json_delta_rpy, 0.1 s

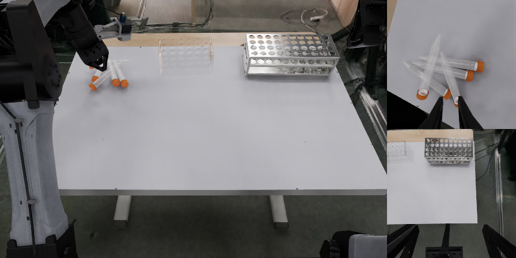R 275 -273 313, 48 -1 -88, -1 -100 0, 95. L 511 258 67, 18 -7 -98, -84 -53 -12, 23. Camera -60 9 559, 59 0 -81, 0 -100 0

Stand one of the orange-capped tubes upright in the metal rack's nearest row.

{"left": {"position": {"x": -0.9, "y": -1.4, "z": -9.9}, "rotation": {"roll": 1.4, "pitch": 1.1, "yaw": 2.4}}}
